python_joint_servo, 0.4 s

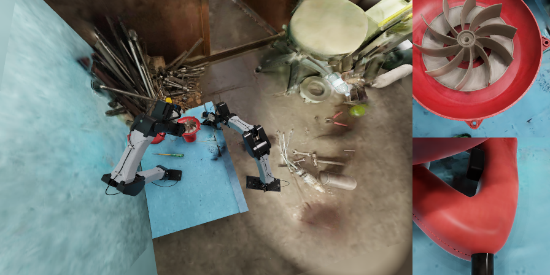R joints 34 139 96 -8 -52 -38, 379 98 34, -13 87 -48, 99 9 -11, 12. L joints -20 81 89 -81 7 -9, 259 204 246, 22 -21 -95, -23 -96 15, 57. Camera 67 -5 885, 24 9 -97, 9 -99 -7
right.servo_j([0.599, 2.424, 1.668, -0.140, -0.911, -0.655])
right.gripper.move(0.012)
left.servo_j([-0.349, 1.419, 1.554, -1.418, 0.117, -0.153])
left.gripper.move(0.057)

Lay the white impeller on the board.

right.servo_j([0.599, 2.421, 1.676, -0.154, -0.903, -0.653])
right.gripper.move(0.000)
left.servo_j([-0.405, 1.448, 1.488, -1.319, 0.082, -0.261])
left.gripper.move(0.058)
